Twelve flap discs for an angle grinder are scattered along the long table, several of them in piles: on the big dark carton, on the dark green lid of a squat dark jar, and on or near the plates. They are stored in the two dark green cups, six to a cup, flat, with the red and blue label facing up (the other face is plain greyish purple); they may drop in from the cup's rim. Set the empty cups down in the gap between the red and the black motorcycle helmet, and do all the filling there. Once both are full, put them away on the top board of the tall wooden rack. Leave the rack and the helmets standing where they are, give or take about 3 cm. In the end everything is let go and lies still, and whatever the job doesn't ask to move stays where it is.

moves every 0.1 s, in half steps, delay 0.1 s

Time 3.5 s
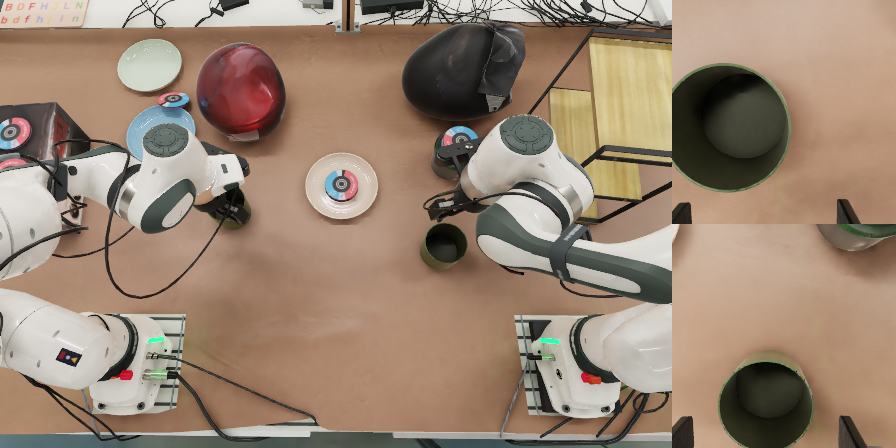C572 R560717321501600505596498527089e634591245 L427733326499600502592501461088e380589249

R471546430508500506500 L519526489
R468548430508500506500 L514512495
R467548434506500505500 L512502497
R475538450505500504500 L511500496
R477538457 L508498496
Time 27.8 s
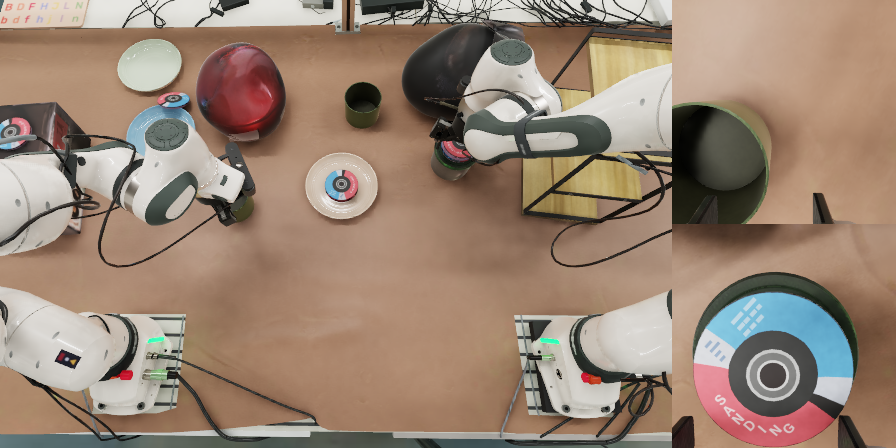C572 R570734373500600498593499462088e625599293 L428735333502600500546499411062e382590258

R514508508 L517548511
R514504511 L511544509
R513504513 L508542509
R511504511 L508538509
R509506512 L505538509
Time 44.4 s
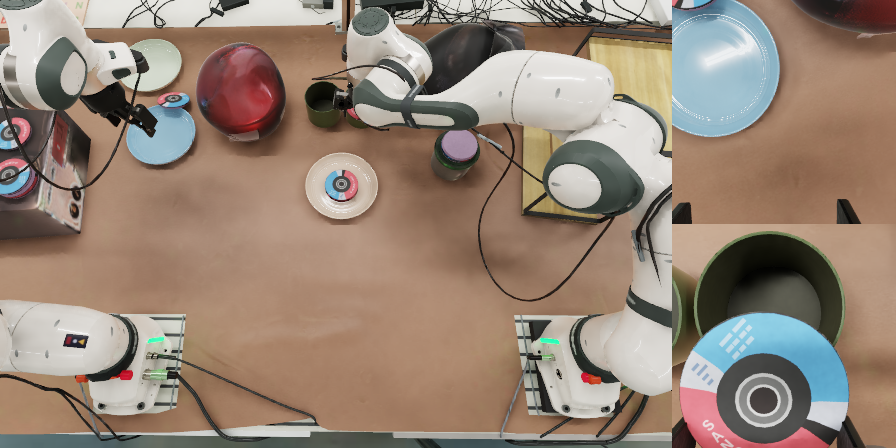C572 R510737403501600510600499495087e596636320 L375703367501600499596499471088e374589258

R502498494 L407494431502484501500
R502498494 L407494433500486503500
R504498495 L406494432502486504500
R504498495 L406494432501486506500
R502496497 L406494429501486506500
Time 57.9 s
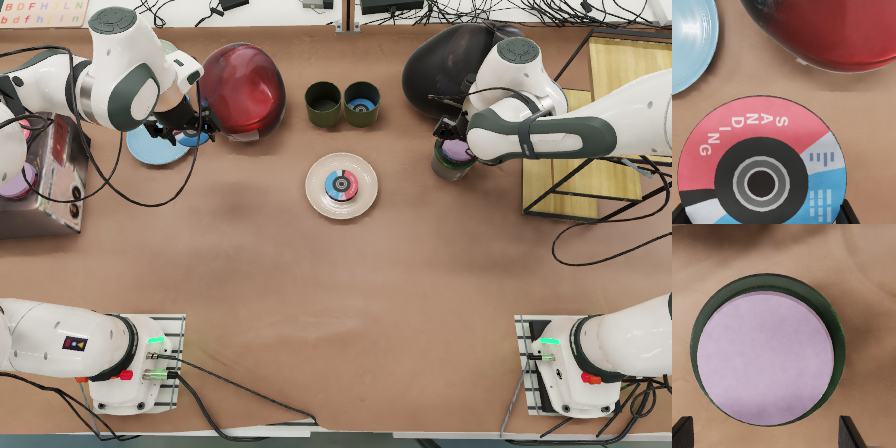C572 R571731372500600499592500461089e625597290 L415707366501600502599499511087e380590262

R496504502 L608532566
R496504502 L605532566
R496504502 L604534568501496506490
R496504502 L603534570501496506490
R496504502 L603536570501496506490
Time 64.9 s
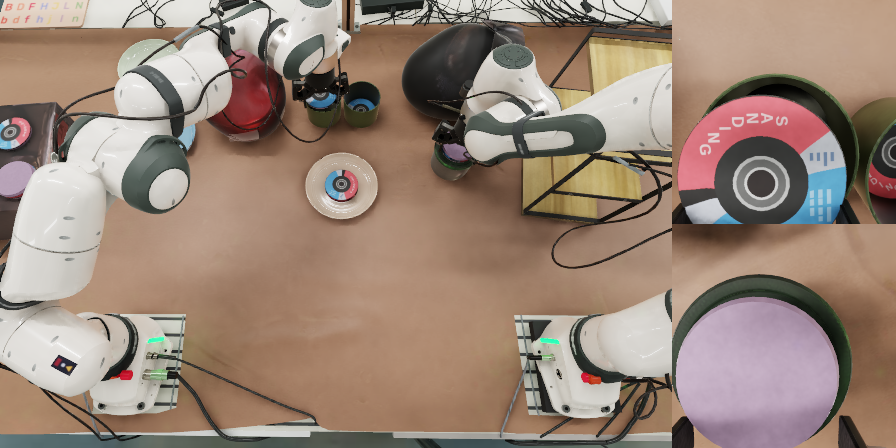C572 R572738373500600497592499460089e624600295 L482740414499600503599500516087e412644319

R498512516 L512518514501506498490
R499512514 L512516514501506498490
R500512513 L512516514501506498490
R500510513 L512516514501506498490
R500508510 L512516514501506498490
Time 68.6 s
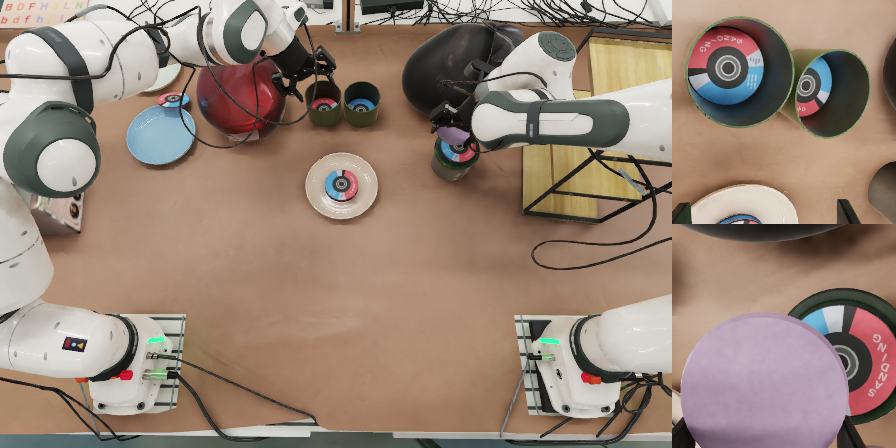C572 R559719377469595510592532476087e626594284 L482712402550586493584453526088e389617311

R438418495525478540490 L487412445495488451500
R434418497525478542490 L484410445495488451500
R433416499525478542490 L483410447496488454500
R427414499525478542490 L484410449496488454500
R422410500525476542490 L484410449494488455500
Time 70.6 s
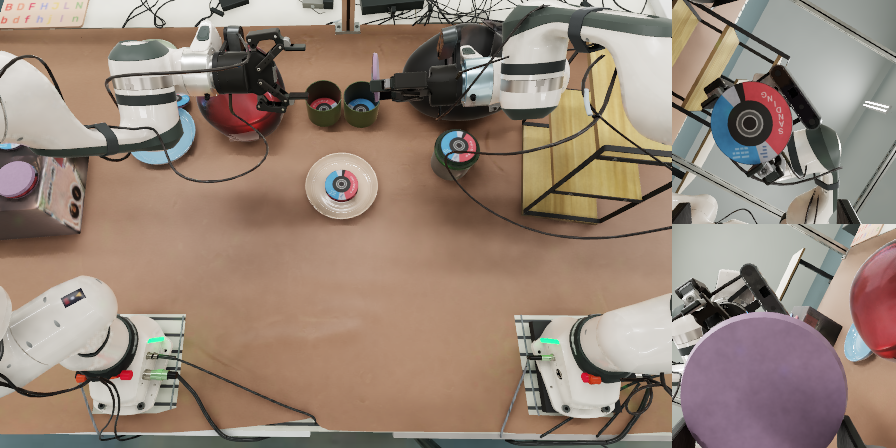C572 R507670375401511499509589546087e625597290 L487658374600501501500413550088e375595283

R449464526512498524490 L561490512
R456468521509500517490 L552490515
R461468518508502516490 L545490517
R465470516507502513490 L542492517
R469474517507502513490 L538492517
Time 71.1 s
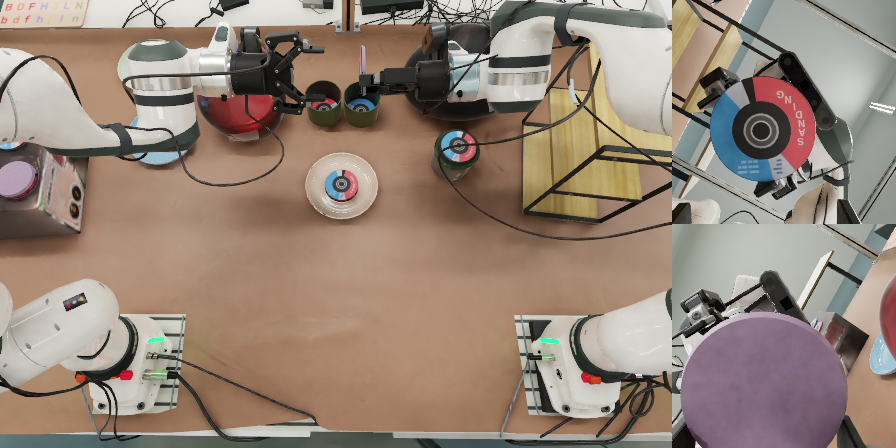C572 R502668376400506497504588547087e624599295 L492658374600501501500413550088e375596285

R475478519506502512490 L539490515
R480480520506504512490 L539490515
R482482519506504512490 L537490514
R482482519506504512490 L533490513
R481482518506504512490 L527490514
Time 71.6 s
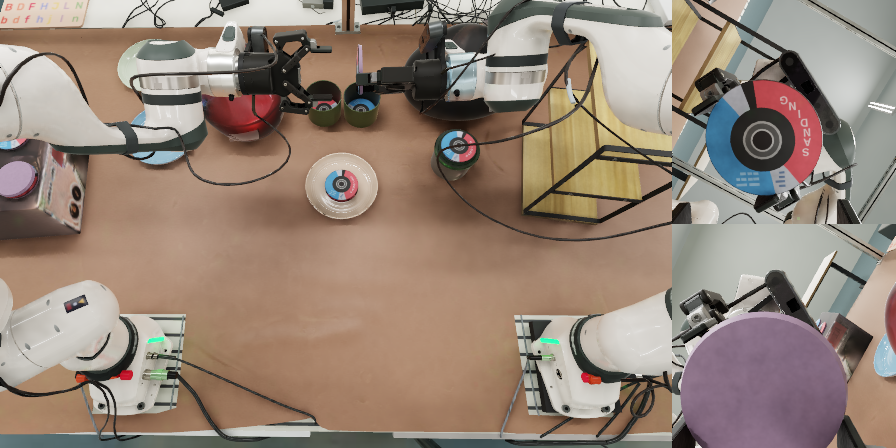C572 R501667376400505497503588548087e623600296 L496658374600501501500413550088e375597287

R483486515505502509490 L522490514
R490492510504502505490 L522490514
R497496508 L519492512
R502496504 L514494508
R503496500 L506498505
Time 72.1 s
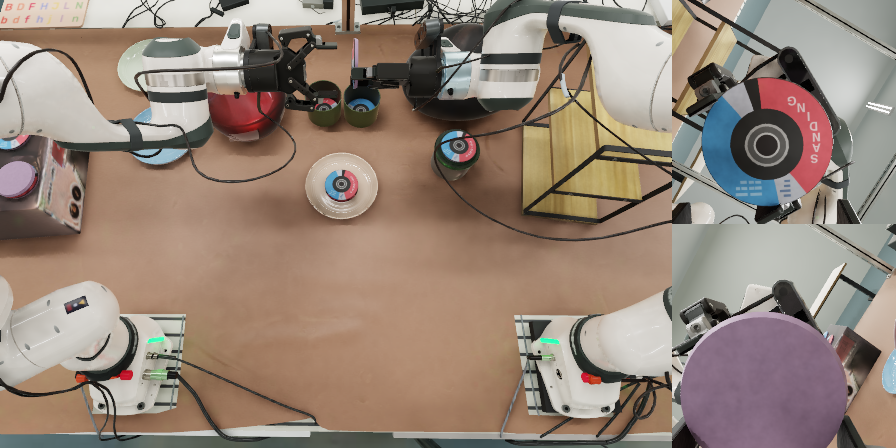C572 R499665379400500499500587550087e622601297 L498657376600499502498414550088e374598289

R504498498
R502498497
R502498497 L499502494
R502498497 L498502493
R502498497 L498502493
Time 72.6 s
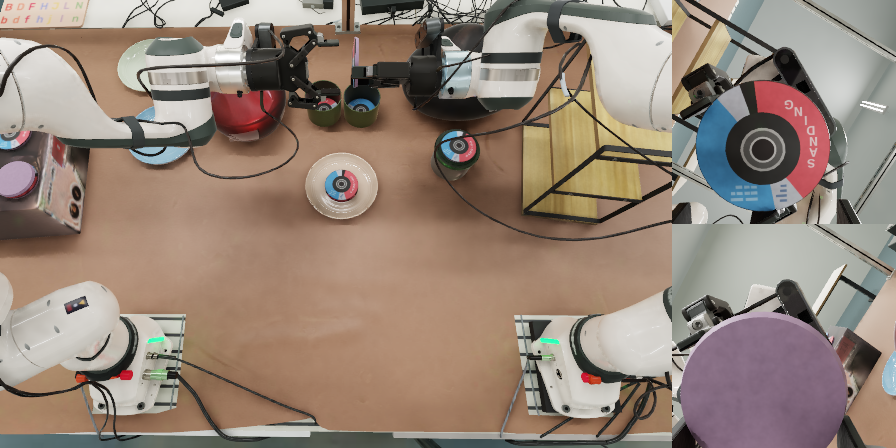C572 R499665379400500499500586550087e622601297 L499657376600498501497414550088e373599291

R502498497 L496502495
R502498497 L496502495
R502498497 L496502495
R502498497 L496502495
R502498497 L496502495
R502498497 L498502496
R502498497 L497502498
R502500497 L497502498
R502500497
R502502497
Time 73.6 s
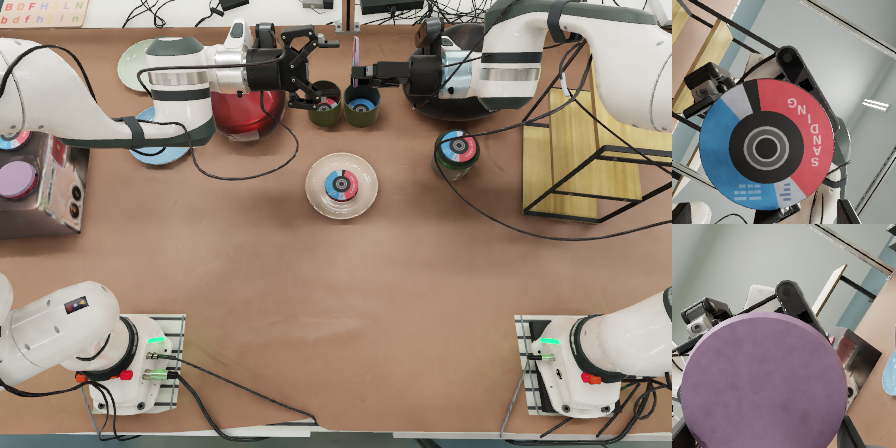C572 R499665379400500499500586550087e622601297 L499657376600498501498413550088e374599291

R502502497 L497502498
R502502497 L496502499
R502502497 L496504499
L496504499
L497504498
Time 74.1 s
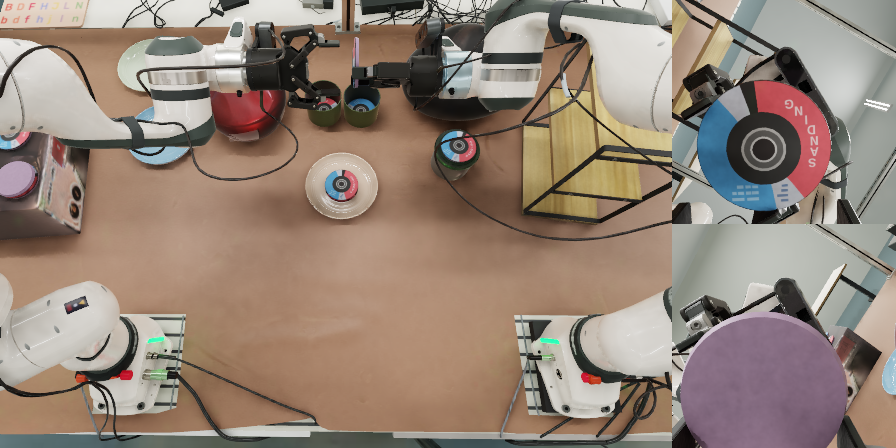C572 R499665378400501499500586550087e623601297 L499657376600499501499413550088e374598290

hold
hold
hold
hold
hold
hold
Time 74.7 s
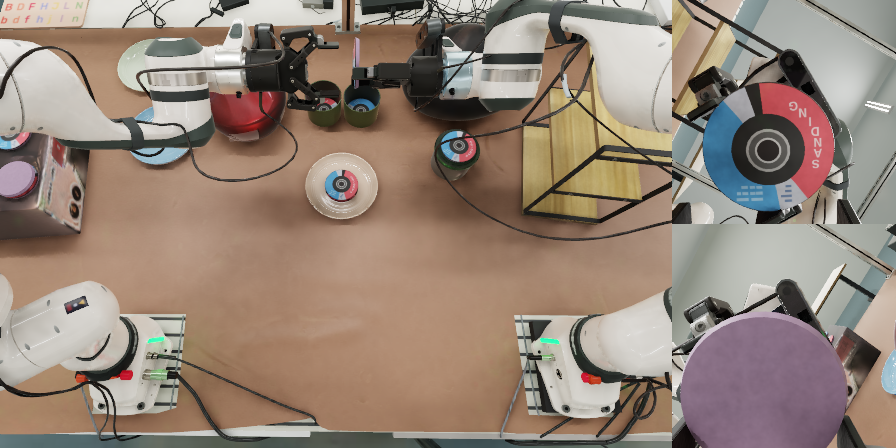C572 R499665378400501499500586550087e623601297 L498658376600499501499413550088e374598290

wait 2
L518496499
L534496496
L535494497
L544494502
L545494507
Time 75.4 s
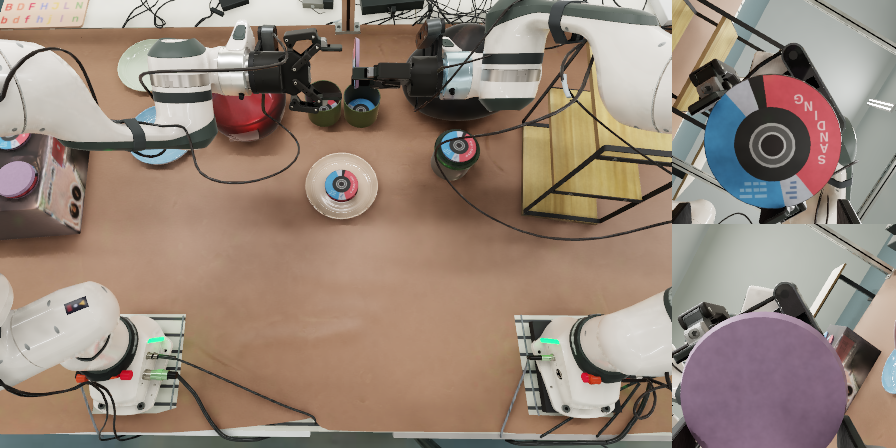C572 R499665378400501499500587550087e623601297 L501658374600500500500413550088e375598290

L545492514
L542492517
L538494522498496496500
L532496525496496495500
L526498528496496495500
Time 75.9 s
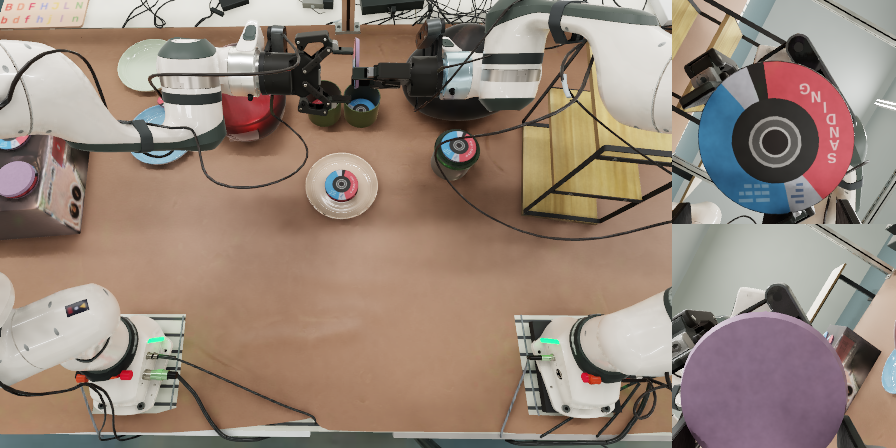C572 R499665378400501499500587550087e623601297 L505657372600503500502413549088e376598290

L523500533498496493500
L520504536498496493500
L520506536496496492500
L519506535496498492500
L520506530496498492500
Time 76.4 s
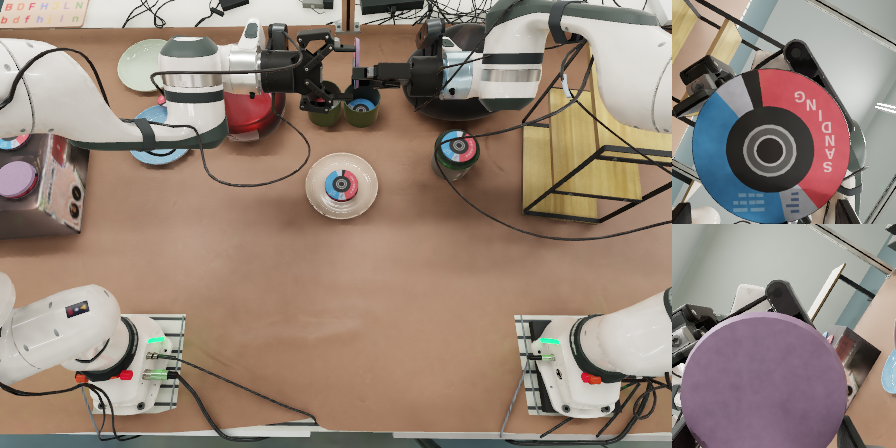C572 R499665378400501499500587550087e623601297 L505658374600503501502413549088e376599291

L521504529498498493500
L522504524498500493500
L521504522499500494500
L521504522
L520506520
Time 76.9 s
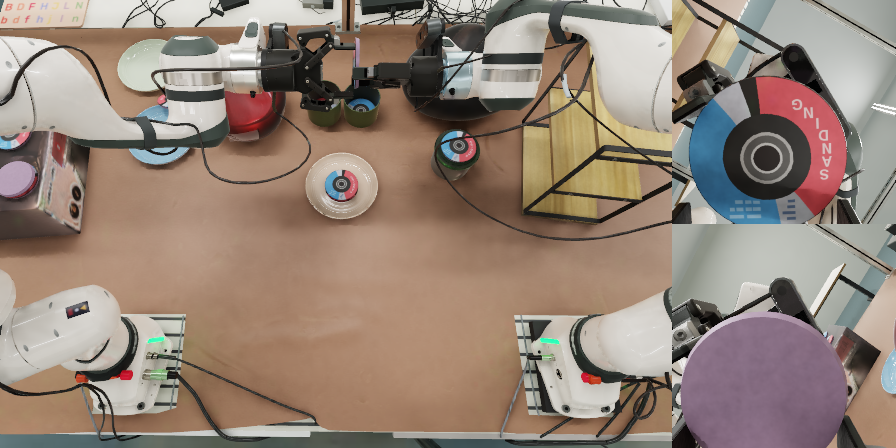C572 R499665378400501499500587550087e623601297 L506657375600502501501413550088e376600293

L517508518
L512510514
L504512511
L499510507
L498504503501498498482
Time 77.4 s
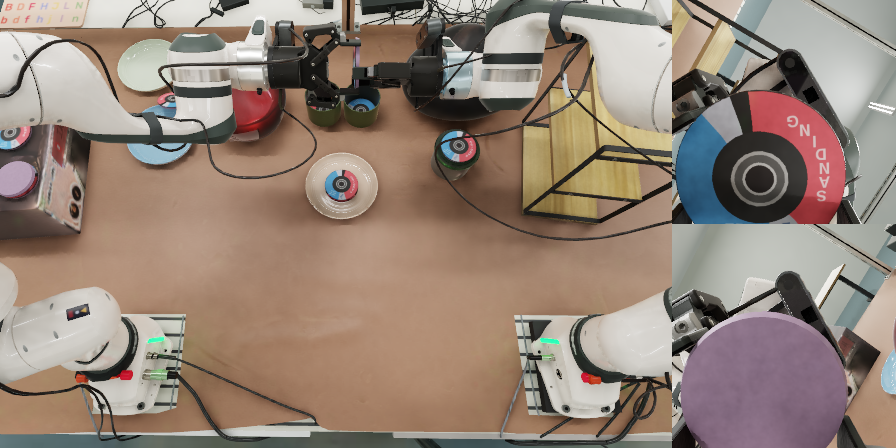C572 R499665378400501499501587550087e623601297 L508658378600499501499414551088e375602297

L498500499501500498482
R497498498 L498498496502500501483
R498498496 L498498496
R498498496 L498498496
R498498496 L498498496
R498498496 L498498496
R498498496 L498498496
R498498496 L498498496
R498498496 L498498496
R498498496 L498498496
R498498496 L498498496
R498498496 L498498496
R498498496 L498498496
L498500496
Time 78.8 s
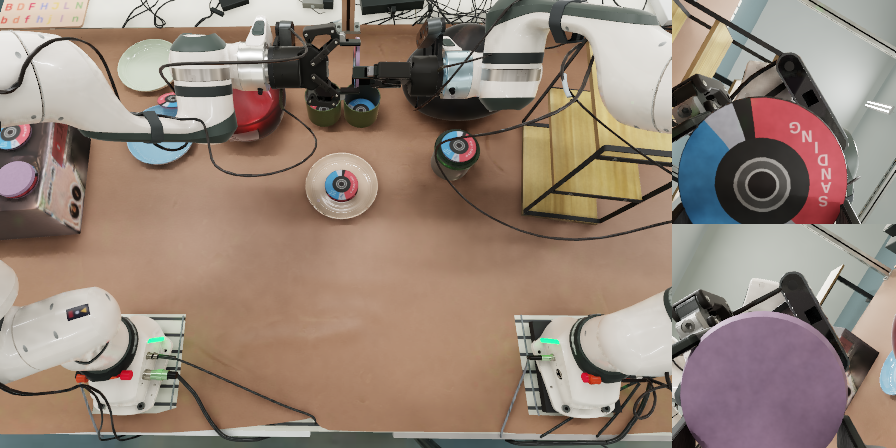C572 R499665379400501499500586550087e623601297 L508658378600499501499413550087e375603298

L498502496
R500502497 L498502496
R500504497 L498502496
R500504497 L498504496
R500504497500498500514 L498504496
R500504497 L498504496
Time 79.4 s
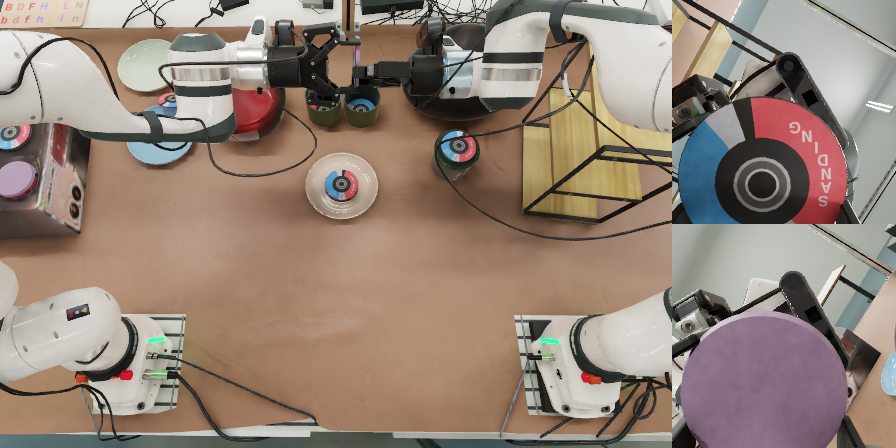C572 R499664378400501499500586550087e623601297 L508658378600500501499413550087e375603297

R499506494 L498504496
R499508489 L498504496
R503512487 L498504496
R507514488 L498504499
R517514491
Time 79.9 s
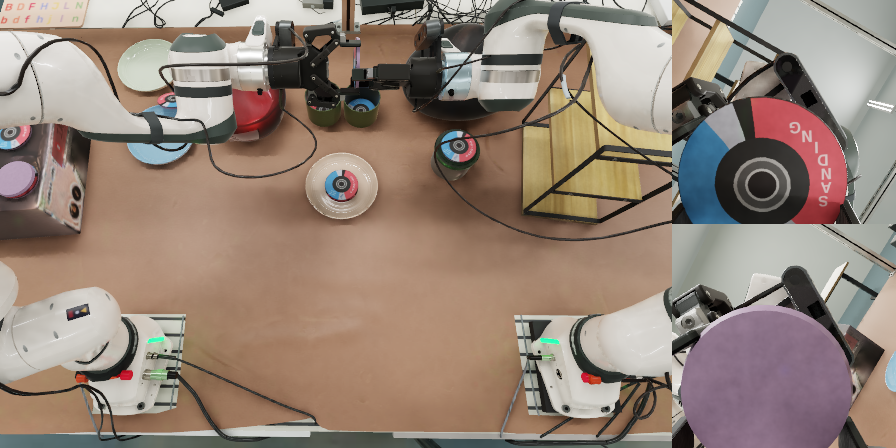C572 R498665376400500497499587549089e623600296 L508658377600500501500413549087e375602297

R529512495
R553510500 L492498504
R575510505502504497500 L486496505
R582508508502506497500 L476496502
R581508507504506495500 L467496500
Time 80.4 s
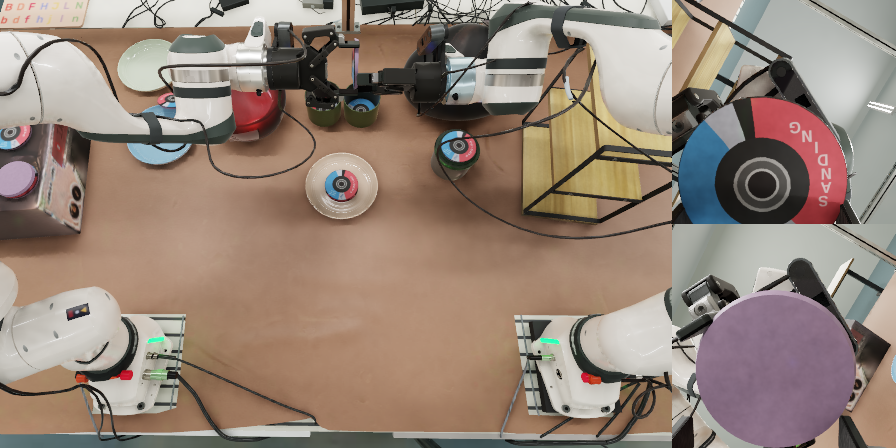C572 R503665375400498497497588548089e624599295 L507659378600500501499413550087e375602296

R583506504501508488500 L450496496500502503490
R586502501498508480500 L438498495502502507490
R592498498492514468500 L435514495506506522490
R596492496485518458500 L438528498507510536490
R598510498482524448500 L456546504507514546490
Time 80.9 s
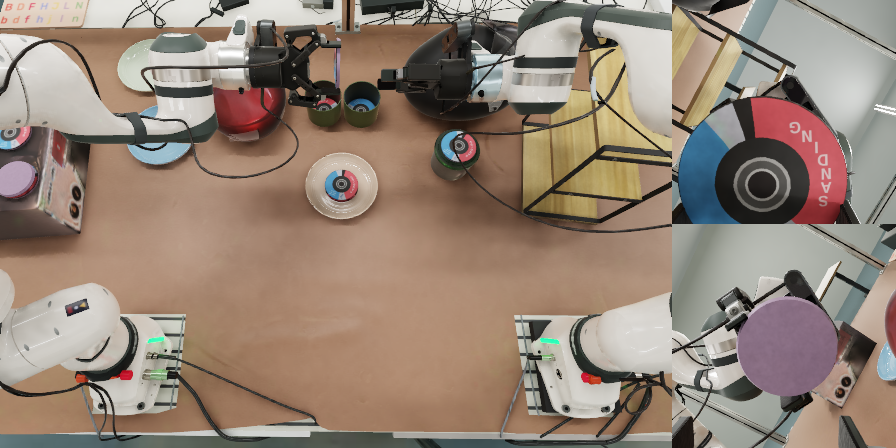C572 R516664376400509501509590543089e627595284 L495664379599511499511412546087e374600293

R598526495482528445500 L470556512506514551490
R596552496482528445500 L486566525508510552490
R592574498480528447500 L499570534509510550490
R586590501481528450500 L507572541510510549490
R580596504481528450500 L510574543510510546490
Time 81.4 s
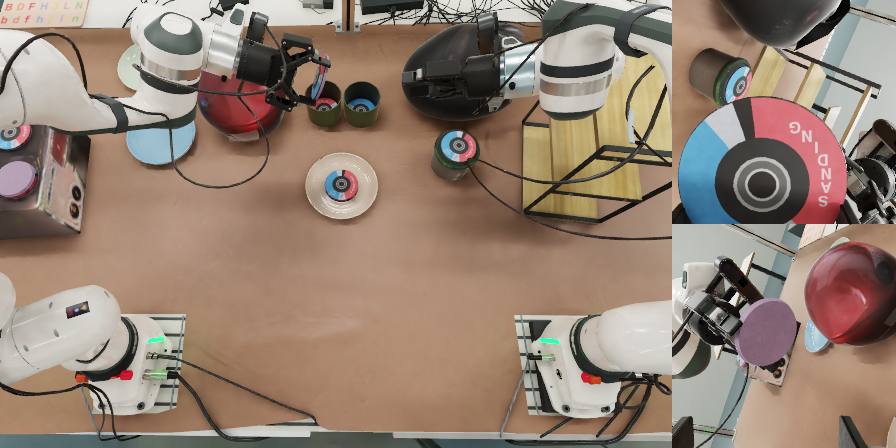C572 R528671375408537511539587529089e628591271 L489677380590544493543418537087e377599291

R578596504481526450500 L513578548508510545490
R575590505482526451500 L514584551508508542490
R576584506482526451500 L515590552508508542490
R576580506484528452500 L517594553508508542490
R576578506484528452500 L517596553507510543490
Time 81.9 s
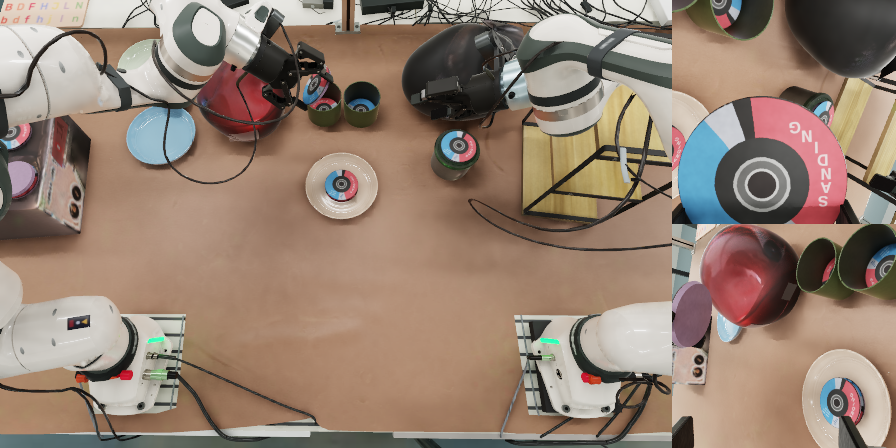C572 R539689374425565514566574510089e627591268 L486692385570571492571434526087e382602296

R575578508486528453500 L520596553507510543490
R575578508486526453500 L520596553507508543490
R576580513484526455500 L519600550508510545490
R575582515484526455500 L516602548507510546490
R571586520486526456500 L513602545507510546490
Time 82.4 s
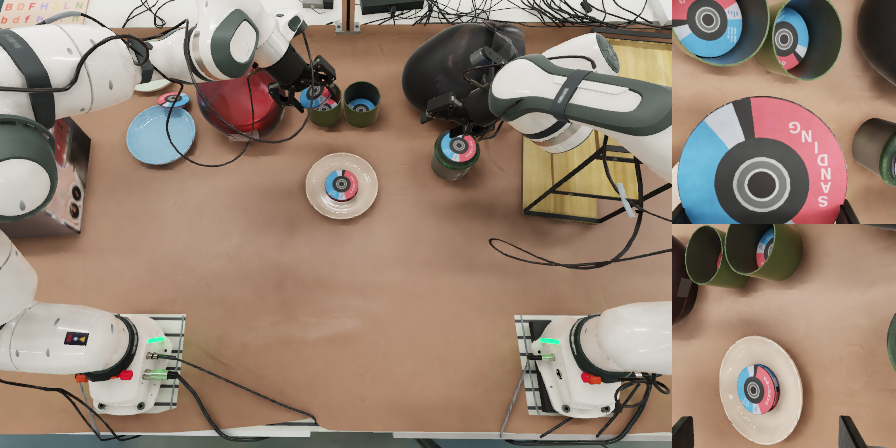C572 R551703371451586513586551490089e626591269 L484708391543590495589458515087e390609303

R566588523485524458500 L513604545506510548490
R560590524483524459500 L513606545508510549490
R556590526485524461500 L513608548509510550490
R549584525485522463500 L515604549509508547490
R530560526488516476500 L517584541507506536490
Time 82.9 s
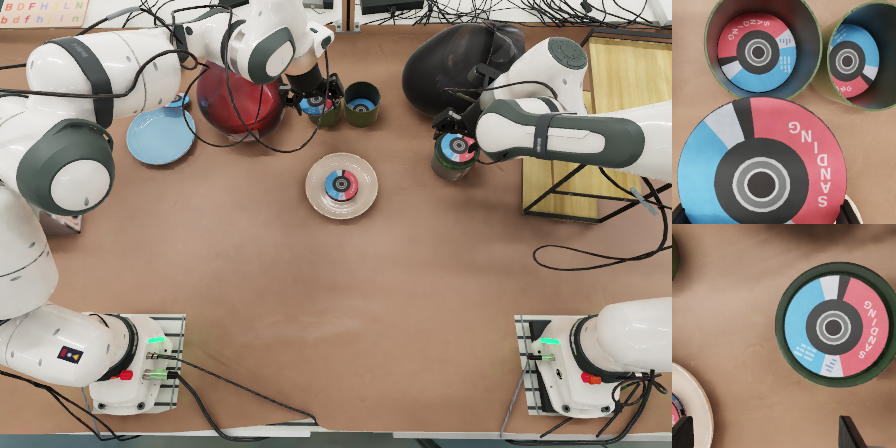C572 R565721370483598508594519471089e626593277 L482725397511599499599489505087e401620309

R522552527488514480500 L516568538504502524490
R521544529489512481500 L514556534502500517490
R521542529489510481500 L508546532503500512490
R515540527491510483500 L509542527501500511490
R508532526494506488500 L512538520501498508490
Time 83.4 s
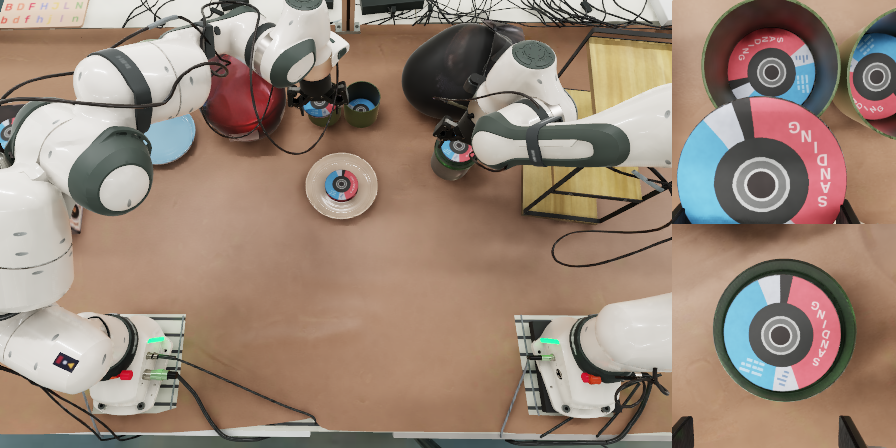C572 R569727370495600502593505463089e627595285 L482731401504600501600496504087e407627312

R502530524496504492500 L515534514501498508490
R500528523 L515530509502498507490
R500526523 L515528507501498506490
R501526521498502496500 L514526505501498506490
R500526523 L512526507501498506490
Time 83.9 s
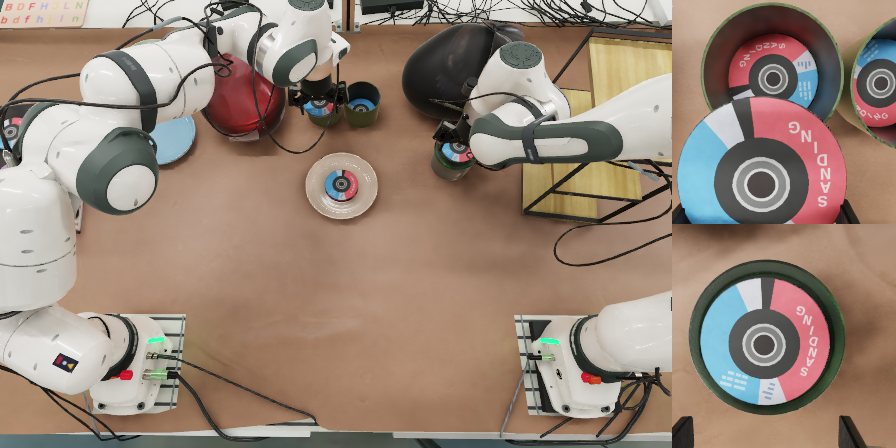C572 R571731370499600499592501461089e627597289 L482732402503600501600497504087e408629313

R498526522 L514522508
R497520523 L514514508
R496516522 L508504509
R494512524 L502496507
R496510522 L496492505
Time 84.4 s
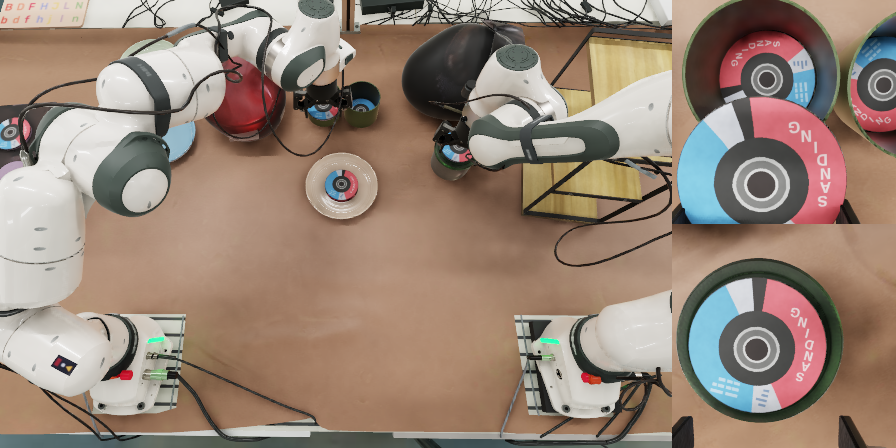C572 R571733370499600498592500460089e627597291 L484736402500600501600500504087e410632314

R496508522 L494492501
R496508522 L495496496
R495508519 L496498495
R495508514 L496498495
R495506509 L496498495
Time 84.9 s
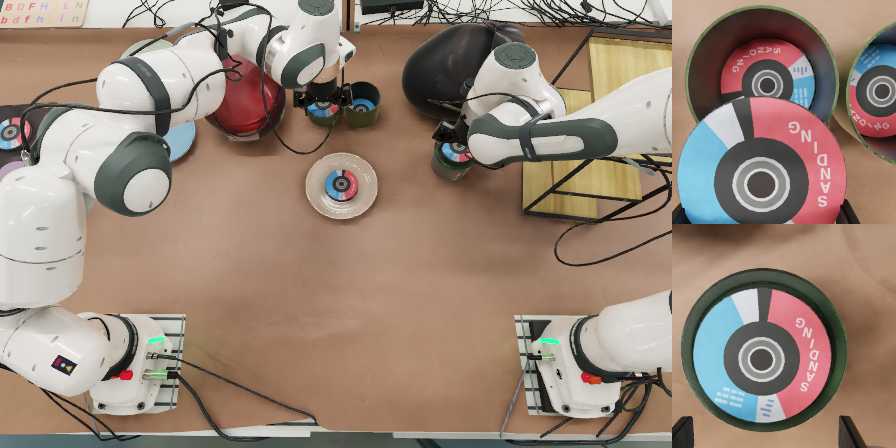C572 R571734372500600499592500461089e626598293 L484735403500600502600500505087e410633315

R498502503 L496498495
L496498495
L496498495
L496498495
R501496498 L496498495
R501496498 L496498495
R503496500 L496498495
R503496500 L496498495
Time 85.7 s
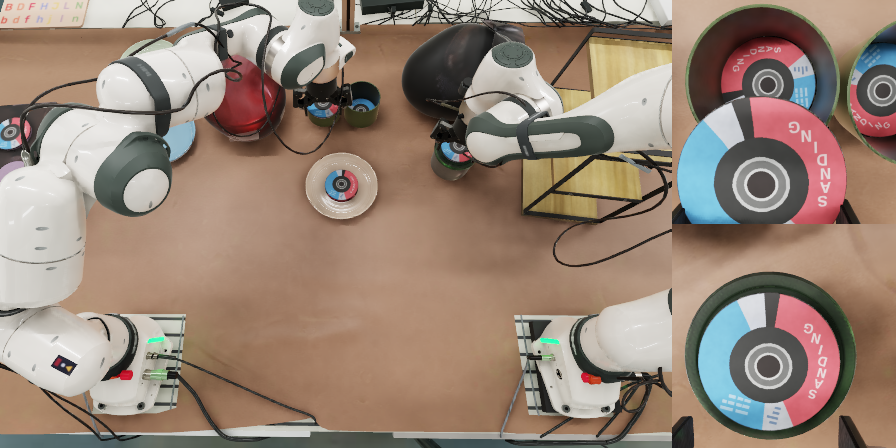C572 R570735373500600499592500461089e626599295 L484735403500600501600500505087e410632314

R504496498 L498498496
R504498498
R504498498
R504498498
R504498498 L504502501
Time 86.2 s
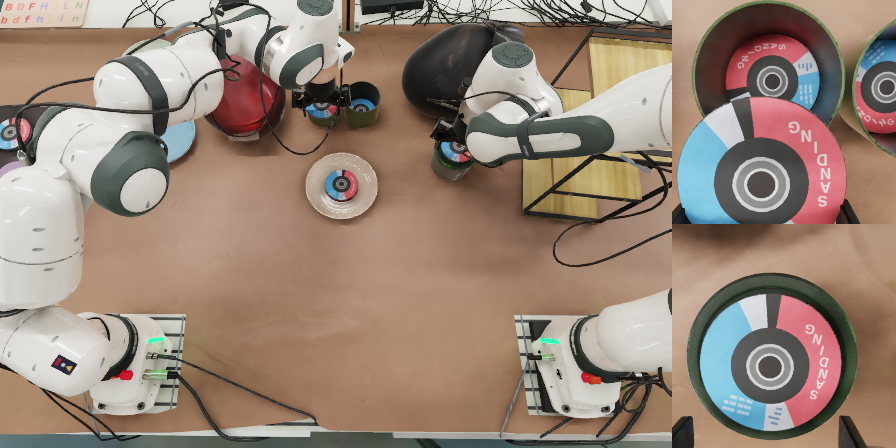C572 R570735373499600499592500461089e626599295 L483735402500600501600500505087e410632314

R504498498 L503502502
R504498498 L503502502
R504498498 L503502502
R505512496 L504504531
R505526496 L503508558
R502534497 L504512576
R500538497 L504522586
R494534501 L507532576
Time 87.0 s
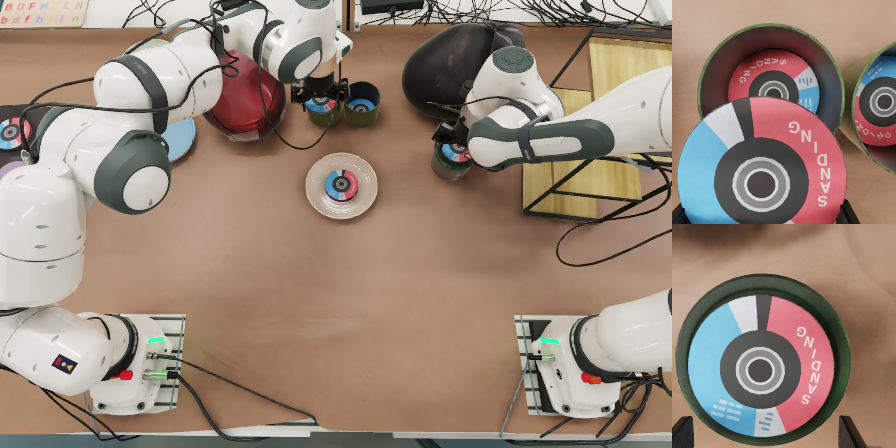C572 R572737373500600500592500461089e627599295 L482734408501600502600499505087e410636316

R491532505 L509538563
R489528511 L511538544
R491526515 L511534531
R491524518 L510528520
R490524520 L510524513502504504490
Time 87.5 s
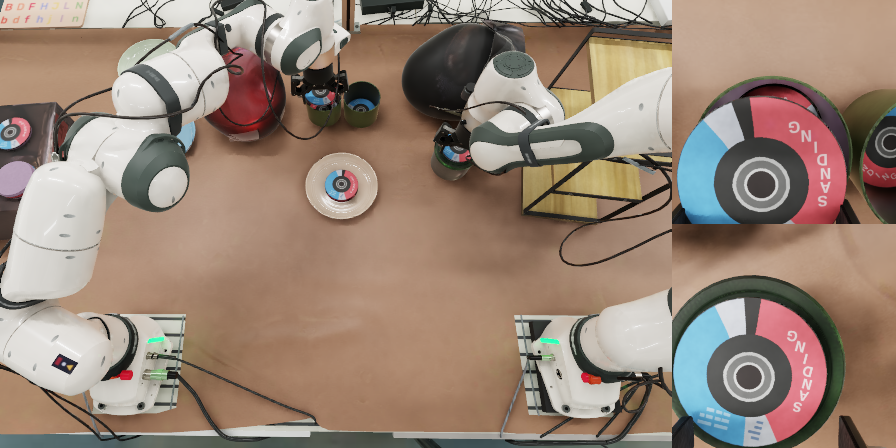C572 R573738373501600501592499461089e627599295 L482739415502600501600498506087e412646320

R487522520 L510520510501504506490
R484524518 L510518510501504506490
R482522517 L509516512502504504490
R482522514 L507516511502504504490
R482522514 L505514509502504504490
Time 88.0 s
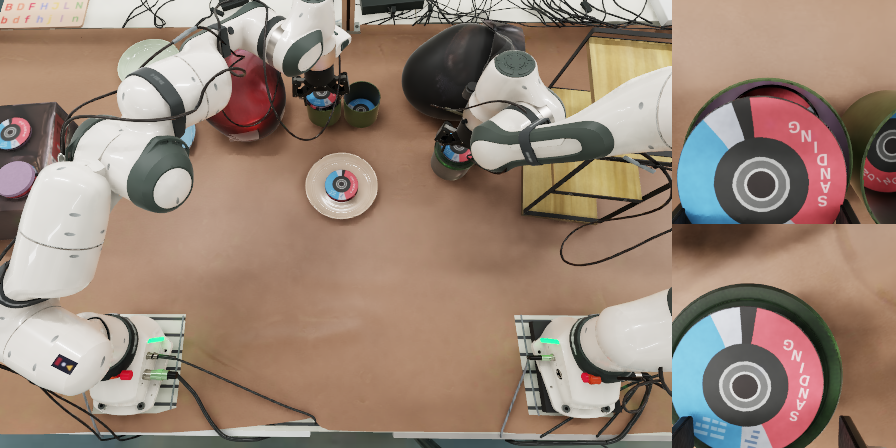C572 R574739374501600501592499460089e627600297 L482741415502600500600498506087e412648321

R482520514 L506512512502504504490
R486520512 L506512512502504504490
R488518509 L506512512502504504490
R496514502 L507508513502504504514
R500510497 L508498516
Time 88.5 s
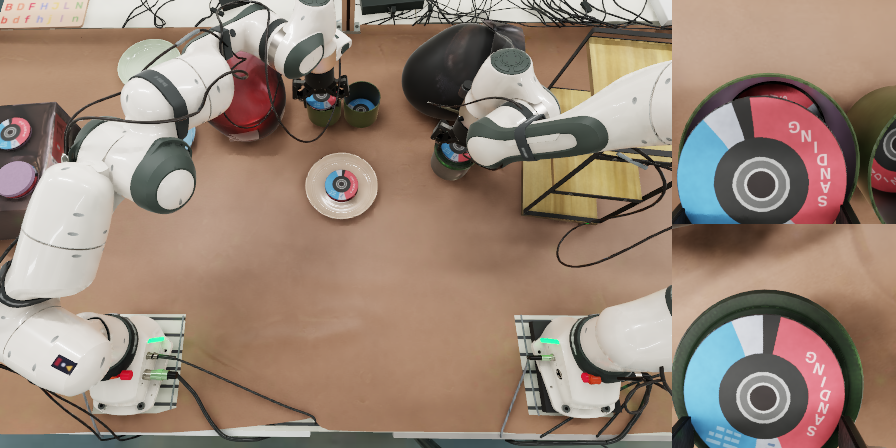C572 R572742376499600499592500460089e626601299 L482743415500600499600500504087e413650321

L508496516
R504498495 L506496515
R504498495 L502496514
R504498495 L498496509
R504498495 L497496508
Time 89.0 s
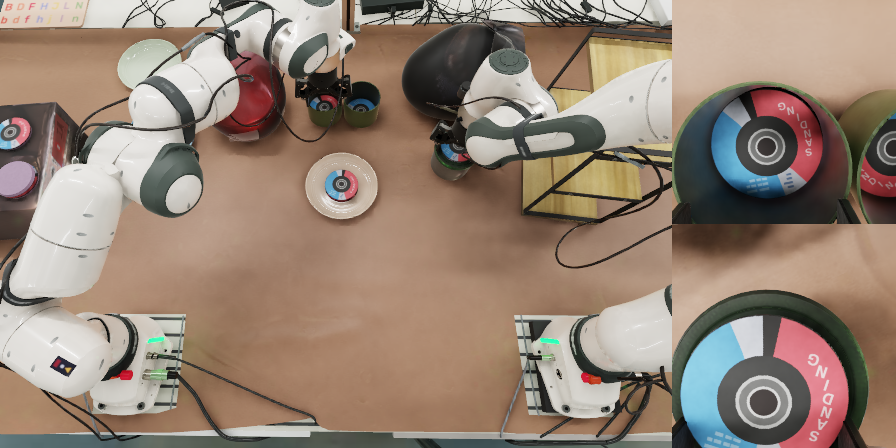C572 R571742376499600499592500460089e626602300 L484743416500600500600500504088e415653321

R504498495 L496496505
R504498495 L496496502
R504498495500500497482 L497496500
R504498495500500497482 L498496499
R504498495500500497482 L498496499
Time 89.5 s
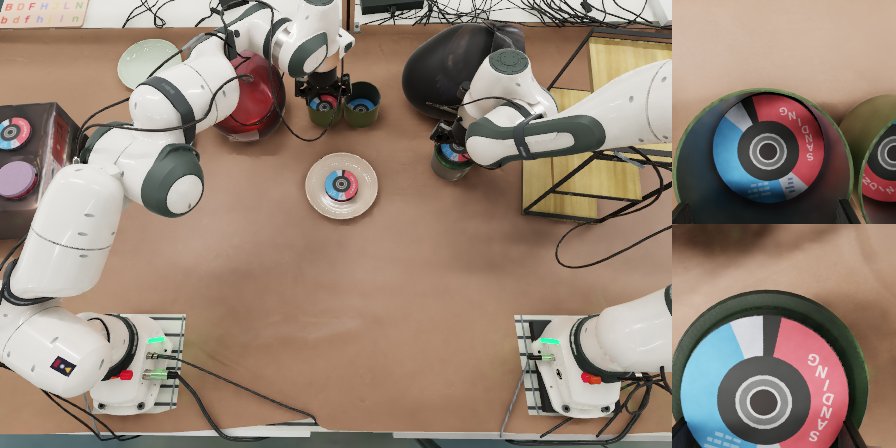C572 R571742376500600499592500461088e626602300 L483743417500600501600500504088e414653321

R504498495 L498496499
R504498495 L498496499
R504498495 L498496499
R504498495 L498496499
R504498495 L498496499
R504498495 L498496499
R504498495 L497480490
R504498495 L496462482
R501484496 L484438472
R501470496 L472420461
R500460497 L464418455
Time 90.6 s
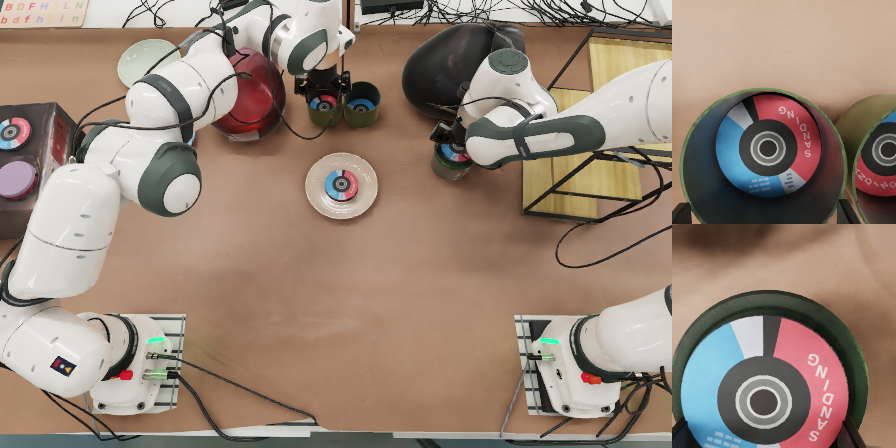C572 R571742376500600499592500461088e626602300 L483737416500600502600500503088e413647319

R482430504504500498490 L442404447498496499500
R463398512507500498490 L424396438
R448400515510500497490 L416404435498494496500
R441414515510502497490 L417416431496496495500
R441436515507506498490 L427430428495496494500
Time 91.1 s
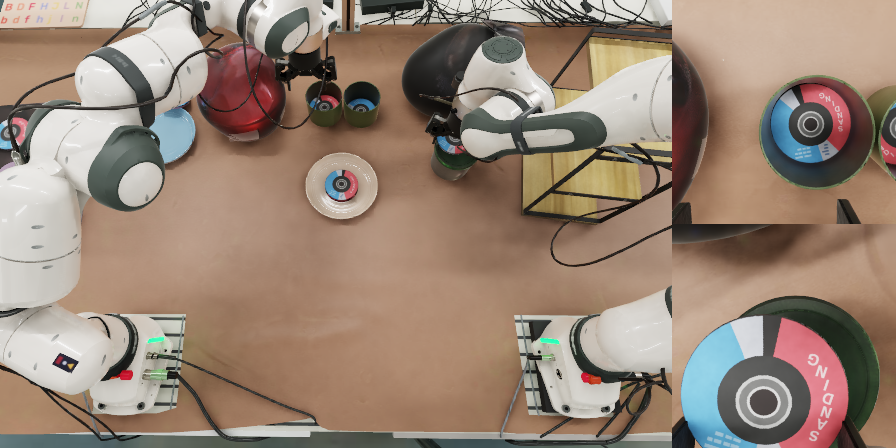C572 R564731379501600503593500463088e624601298 L468718412496600503600503505088e405627313

R434460520507506498490 L434448426493498492500
R427472529508506496490 L435460427495498491500
R415484538508504496490 L434472429496498489500
R407496542508504496490 L430478428497498490500
R403504546507506498490 L427484428497498490500
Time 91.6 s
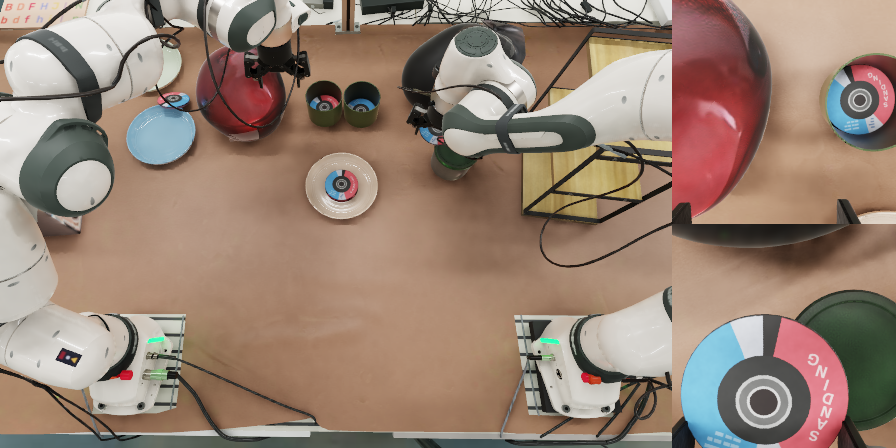C572 R550727382504600508593500464088e620604300 L453711404496600502600504506088e396612304

R404508549505506496490 L425488427497498490500
R402508551505506496490 L425492427497498490500
R404506552507506498490 L424494428497498490500
R401506552507506498490 L424494428500498490500
R402504551507506498490 L424492431500498490500
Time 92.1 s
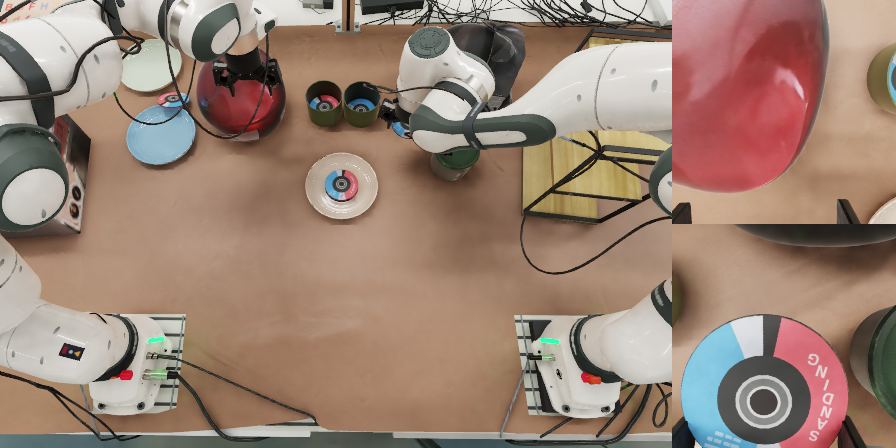C572 R533730388506599512593499463088e611612308 L437709397496600501600504506088e389603295

R402502551510506497490 L424492431500498490500
R401502552510506497490 L421492432500498490500
R402502551510506497490 L422492434502498491500
R401502552510506497490 L422492434502496491500
R402506555510506497490 L423492436502496491500
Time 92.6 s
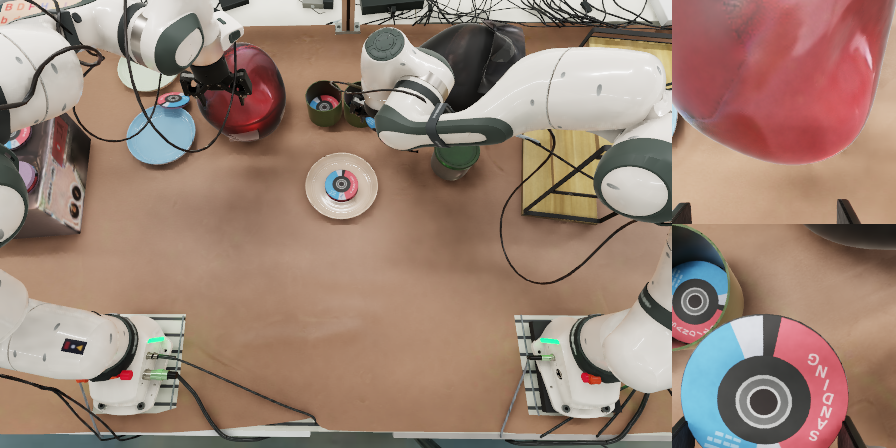C572 R518732394508598517593499464088e601622313 L422709389497600500600503506088e384597286

R405508558510506497490 L425492437502496491500
R422516558508506499490 L424494438502496491500
R437520558506506499490 L425494440503496492500
R462514546504506501490 L425494440505496491500
R477502536503506502490 L428494439505496491500
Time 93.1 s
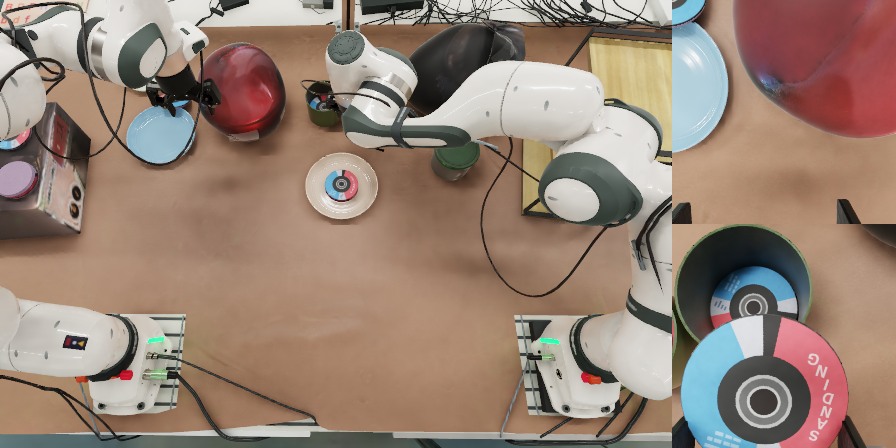C572 R505738401510597521593498463088e591635316 L403708381496600499600504508088e380593275

R488490526 L428492439505498491500
R494482518 L427492441505498491500
R496478512 L427492441505496491500
R495480509 L426494442505496491500
R495484506 L427494444505496491500
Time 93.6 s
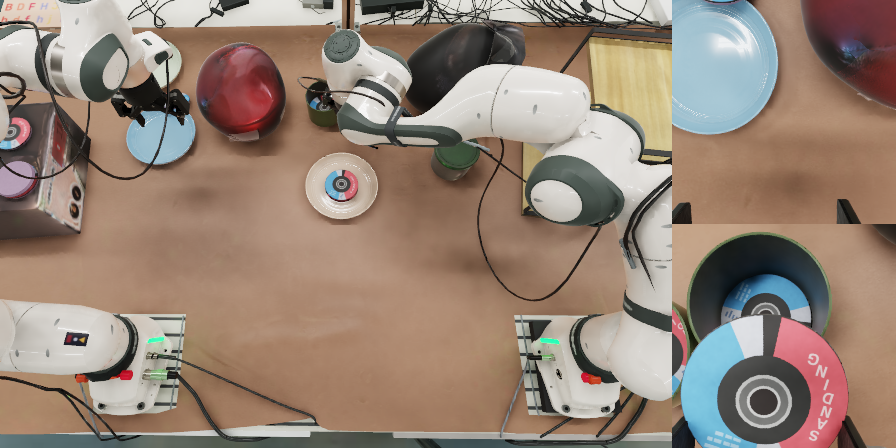C572 R505737403510597522593499462088e590639317 L388707374496600498600504508088e377591267

R496490502 L429494445505496491500
R497498498 L429494445505496491500
R497502498 L433494446506496492500
R500504497 L432494445506496492500
L430494446506498492500
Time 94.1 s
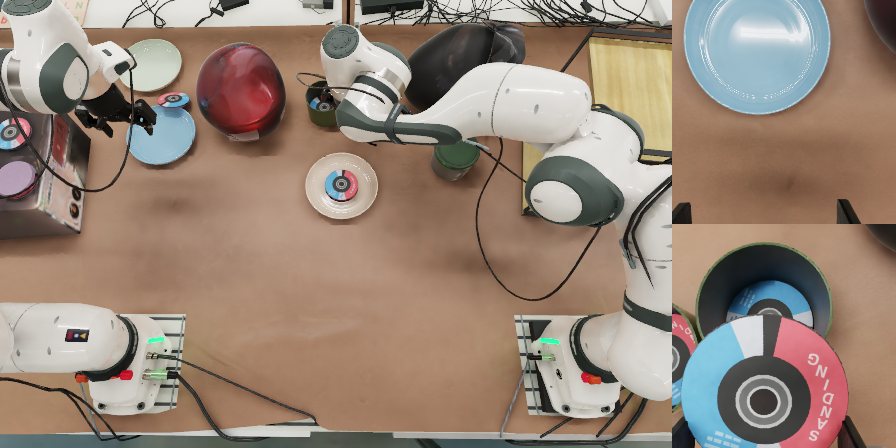C572 R504736404510597522592499462088e590639317 L370706365498600498600503509088e375589259

L429494448506498492500
L428494449506498495500
L426496448506498495500
L428496449505498496500
L425494447507498498500
